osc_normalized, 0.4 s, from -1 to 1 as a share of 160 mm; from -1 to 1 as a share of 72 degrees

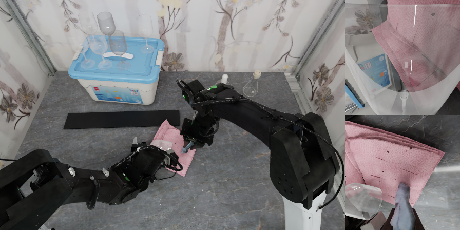R 328 -47 66, -11 28 -95, -23 -94 -25, 21. L 336 110 45, 86 6 -51, -51 7 -86, 6. Camera -6 -2 712, 58 2 -81, 2 -100 -1

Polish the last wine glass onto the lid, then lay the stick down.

[-0.002, 0.005, 0.004, 0.002, 0.005, -0.004, 1.00, -0.163, -0.009, 0.073, -0.016, -0.014, -0.050, 1.00]
